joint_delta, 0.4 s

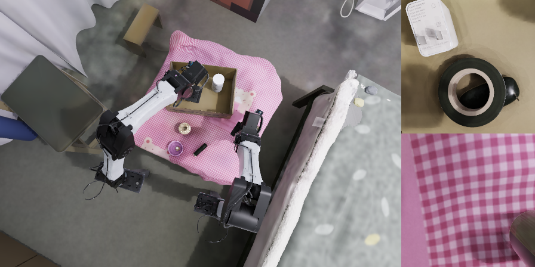R joints 1 99 52 -22 6 16, 359 -242 23, 35 -10 -93, -29 -96 -1, 33. L joints -26 123 105 -59 -9 -27, 433 49 93, 26 6 -96, 4 -100 -5, 76. Camera 154 -94 930, 15 4 -99, 29 -96 0

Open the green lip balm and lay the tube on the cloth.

R500514504496492489499 L499479499493498505463
